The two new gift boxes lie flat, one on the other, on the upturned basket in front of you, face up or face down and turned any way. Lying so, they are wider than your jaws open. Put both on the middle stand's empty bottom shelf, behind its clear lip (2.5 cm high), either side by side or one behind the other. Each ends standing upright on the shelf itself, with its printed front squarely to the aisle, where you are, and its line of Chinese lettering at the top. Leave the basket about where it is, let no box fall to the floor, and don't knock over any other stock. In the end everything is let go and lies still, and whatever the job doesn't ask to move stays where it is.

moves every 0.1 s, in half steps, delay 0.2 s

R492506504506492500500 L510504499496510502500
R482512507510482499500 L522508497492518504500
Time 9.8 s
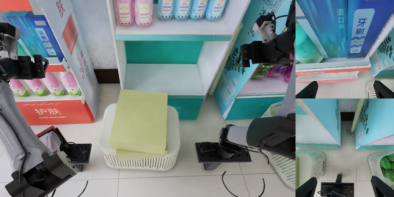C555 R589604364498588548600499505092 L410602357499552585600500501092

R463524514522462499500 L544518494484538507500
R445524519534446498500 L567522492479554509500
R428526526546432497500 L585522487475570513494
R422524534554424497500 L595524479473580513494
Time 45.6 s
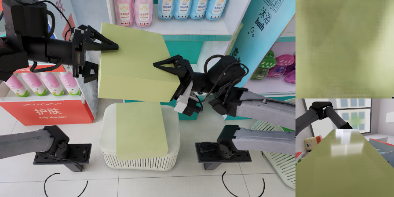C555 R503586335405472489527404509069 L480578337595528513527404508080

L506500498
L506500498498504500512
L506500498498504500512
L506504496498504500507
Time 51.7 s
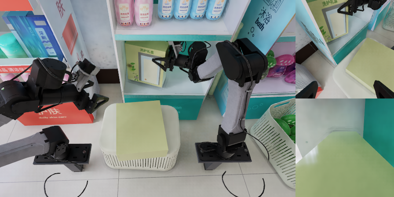C555 R511637414405498531531504595069 L460626347561557555568499427092

R498492498 L502496502
R498496498 L502496502
L502496502
hold
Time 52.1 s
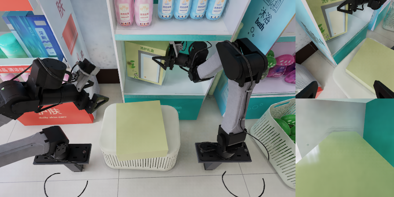C555 R511635414405496531531502595069 L460626347561557555568499427092

hold
hold
hold
R500504498504500498490
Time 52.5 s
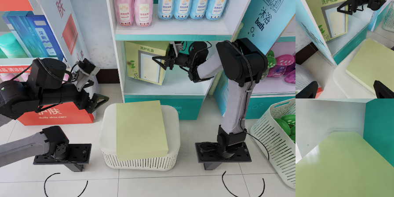C555 R511635414405496531531502595069 L460626347561557556568499426092

R498510498506500498490
R498520498506498496490
R498528500506498496490
R498540500502498496490
R500548502498500496490
R500542502
R500532502
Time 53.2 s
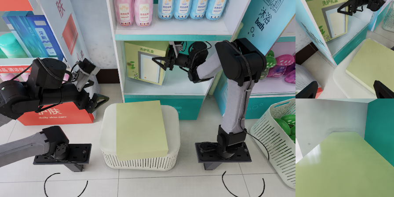C555 R510637414404496529529501596069 L460626347561557555568499426092

R500524500
R500520500
R500522500500502496514
R500524500500502496510
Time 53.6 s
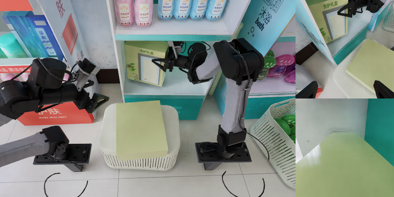C555 R510638414404496529529501596069 L460626347561557556568499426092

R500522500500500496509
R502546498484500493500
R500564498472502490500
R500566498470500490500
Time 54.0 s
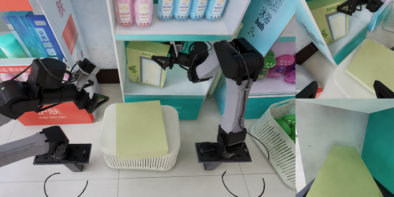C555 R510633414405490528529490595079 L460626347561557556568499426092

R500566498470500490513
R500566498470500490513
R500564498470500490508
R500558500470500492500
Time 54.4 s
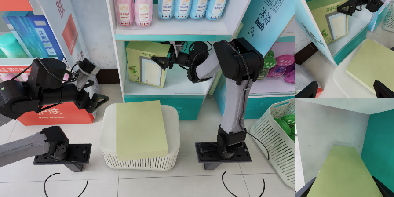C555 R510633414405490529530488595087 L460626347561557556568499426092

R500544500474500493500
R500530502480500495500
R498516496488498497500
R498504492494496500500
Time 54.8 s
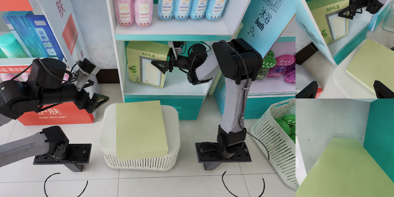C555 R510639414404496529529497596091 L460626347561557556568499426092

R518496501500504500500
R538488510504512502500
R549486511504522502500
R557478513508528502500
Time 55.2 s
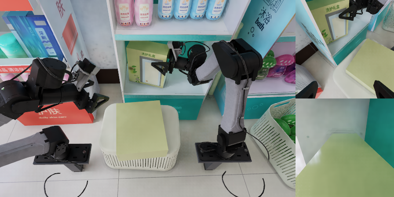C555 R511642413404498529529500596091 L460626347561557556568499426092

R556464509512532505500
R554444507520532505500
R552436503524532505500
R548436501524532505500
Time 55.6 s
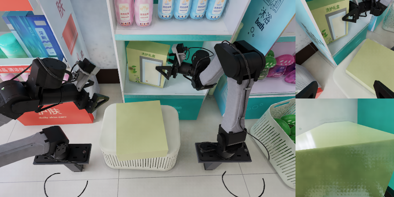C555 R518648412409503541541506591091 L460626347561557556568499426092

R538440502524526505500
R526444499522518503500
R520444499522512503500
R516446493520508503500
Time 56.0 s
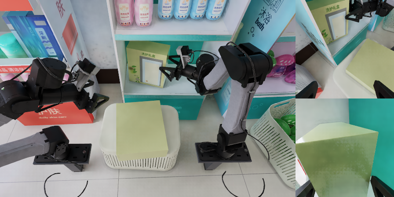C555 R523647411414503550550506586091 L460626347561557556568499426092

R515448491520506503500
R513452489518506503500
R511452489518504503500
R510448495520504505500
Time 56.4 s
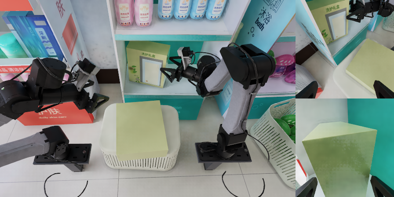C555 R524647409415504552553506585091 L460626347561557556568499426092

R508446500522504505500
R508446502522504505500
R508448502520504505500
R508450502520504505500
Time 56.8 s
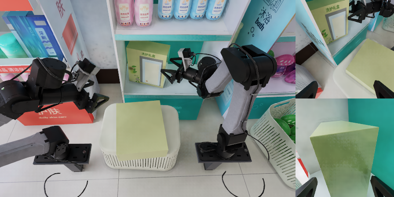C555 R524647408415504553553506585091 L460626347561557556568499426092

R506450502520504505500
R506454502518502503500
R506468502512502503500
R504484502
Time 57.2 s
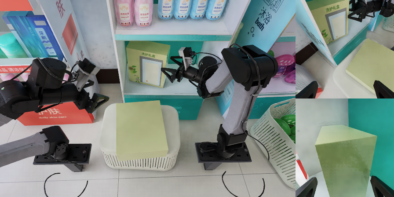C555 R525644408416500554554503584091 L460626347561557556568499426092

R502498502
R502504502
R502504502
R500504502
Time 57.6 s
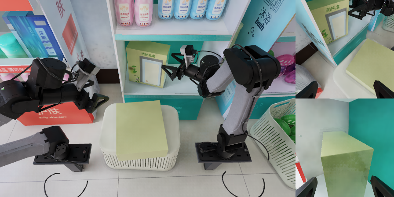C555 R525640408416497554554499584091 L460626347561557556568499426092

R500504502
R500504502
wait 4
R503516486498506492494
R508530470499514486494
R509544452499516478476
R505550446504516472479
R495550448504510470466
R493552452504508468477
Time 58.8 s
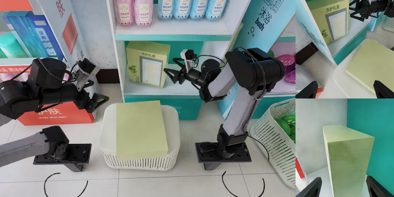C555 R527645404420503559559496580071 L460626347561557556568499426092

R493552454504506468465
R493552454504504466476
R483564453504500458467
R472574454505496452479
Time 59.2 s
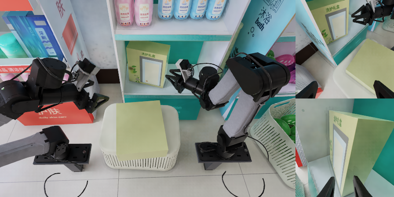C555 R526651396423513562561486578027 L460626347561557556568499426092

R459574482505494450494
R453574511505494452500
R454562534504494458500
R457550552502496468500
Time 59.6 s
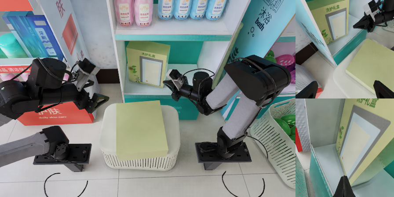C555 R521661390425528560553470579000 L460626347561557556568499426092

R465544552499496474500
R477534555499498482500
R485528557497496488500
R493524560496496492500
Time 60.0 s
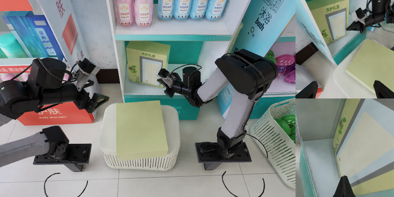C555 R515665400429535561548461579000 L460626347561557556568499426092

R494520564494496496500
R498516570
R498510576
R498508576
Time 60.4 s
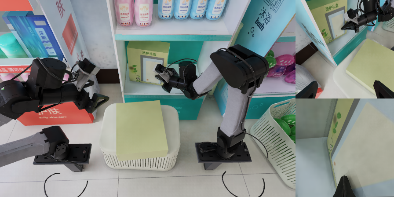C555 R514667408429538560546461580000 L460626347561557556568499426092

R496508574
R494508570
R492508566
R491508546
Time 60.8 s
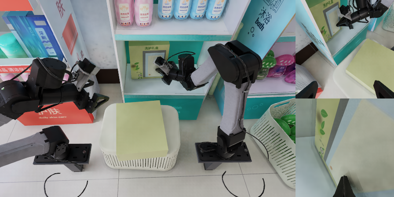C555 R515667420431539561547461579000 L460626347561557556568499426092

R490508532
R491510522
R493508524
R495508524
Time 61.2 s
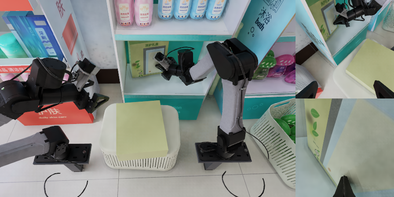C555 R515667426430539559546461580000 L460626347561557556568499426092

R497508520
R499508518
R500508506
R500508496
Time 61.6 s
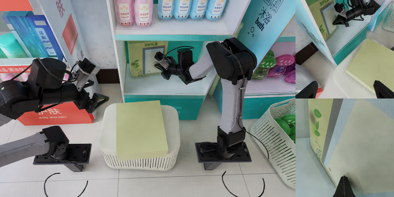C555 R514667426428539558545462581000 L460626347561557556568499426092

R501508490
R501508484
R499506480
R497500478
R495492480
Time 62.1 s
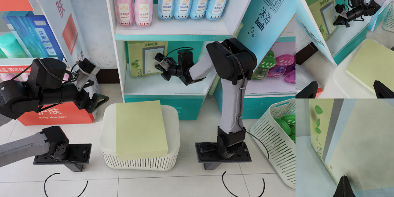C555 R515669425430540559545462581000 L460626347561557556568499426092

R491484477506498502500
R489478483508498504500
R487474489508498504500
R486474493508496504500
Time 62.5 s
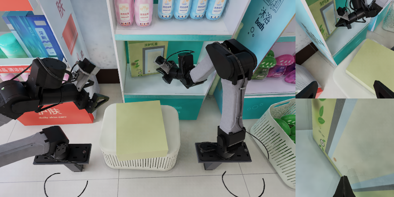C555 R517672423432543559546463580000 L460626347561557556568499426092

R486476493506496504500
R486476493506496504500
R486476493506496504500
R488480493506496504500
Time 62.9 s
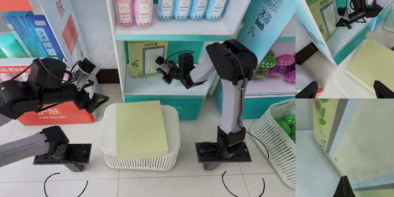C555 R516671423432542560546462580000 L460626347561557556568499426092

R492488496
R496498496
R496500496
R496502496
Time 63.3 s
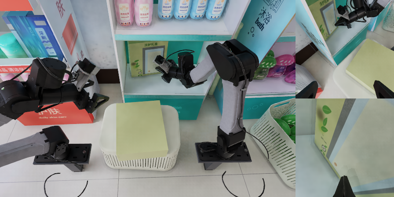C555 R515668422430539560546460579000 L460626347561557556568499426092

R498502498
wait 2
R483506481494502498500
R468508464490506495500
R444512463486514491500
R433516474485522487500
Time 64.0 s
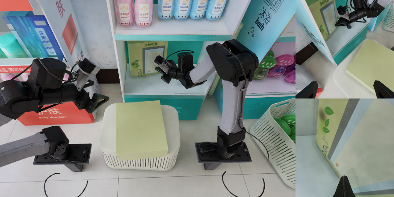C555 R512669420429540559545461580000 L460626347561557556568499426092

R438524491485530485500
R443522511487536483500
R446522527489540483500
R475528551489534485500
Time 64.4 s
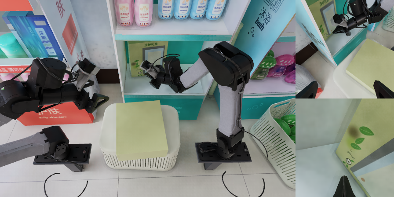C555 R498669412433545559546463581000 L460626347561557556568499426092

R502546566489528485500
R524556573487522485500
R530554576489518487500
R522544569491512489500
